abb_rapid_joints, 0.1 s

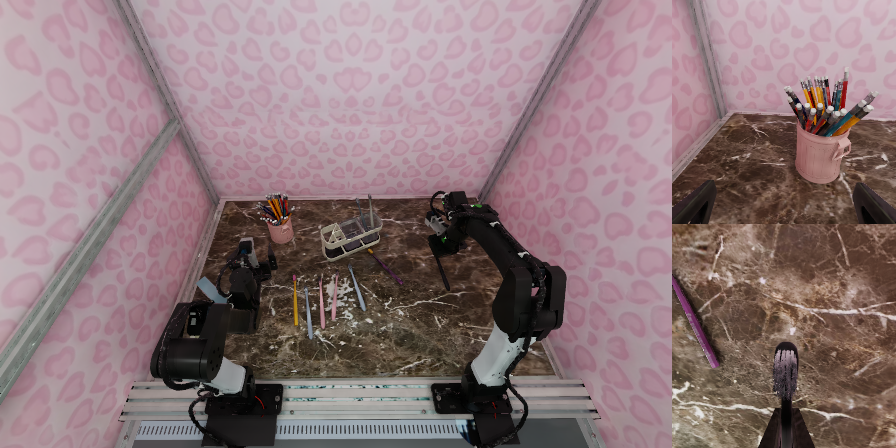R joints 3 104 89 -63 -4 -13, 386 -269 128, 19 9 -98, 28 -96 -3, 7. L joints -2 88 17 67 -9 1, 390 314 158, 99 12 -6, 12 -99 -2, 92. Camera -112 51 889, 63 0 -77, 0 -100 -1
T_ROB_R: MoveAbsJ [2.8,104.0,88.8,-62.7,-3.8,-12.6], vmax, fine, tool0;
T_ROB_R: g_MoveTo 6.8;
T_ROB_L: MoveAbsJ [-2.0,87.7,17.5,67.0,-8.8,0.6], vmax, fine, tool0;
T_ROB_L: g_MoveTo 92.4;

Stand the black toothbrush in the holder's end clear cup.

T_ROB_R: MoveAbsJ [8.9,100.8,91.9,-55.0,-5.9,-6.8], vmax, fine, tool0;
T_ROB_R: g_MoveTo 0.0;
